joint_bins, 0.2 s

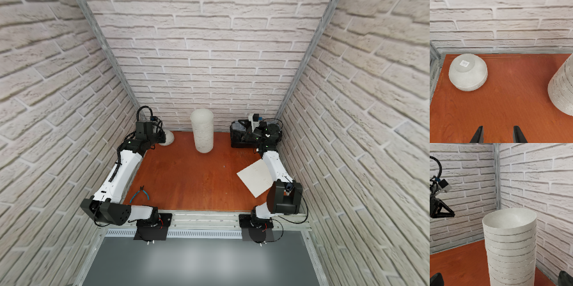R joints -3 87 72 29 -66 14, 408 -176 407, 45 89 10, 89 -45 -2, 92. L joints -7 79 87 -42 -7 -4, 403 275 334, 83 2 -56, 2 -100 0, 24. Camera -112 -50 877, 64 0 -77, 1 -100 1

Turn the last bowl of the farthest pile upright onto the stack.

128 128 128 128 128 128 255 147 106 82 147 136 134 67
